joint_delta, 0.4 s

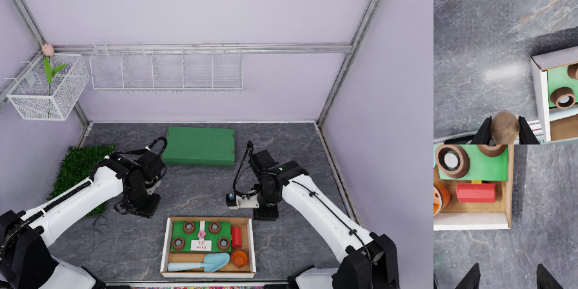R joints 25 76 65 -71 -4 -65, 216 -189 132, 9 14 -99, 100 -2 9, 55. L joints -33 86 72 -74 0 -18, 215 162 123, 0 -1 -100, -26 -97 1, 26. Camera -128 -54 864, 65 -1 -76, -1 -100 0

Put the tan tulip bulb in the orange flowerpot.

R461541521536469451495 L375521537499498425493
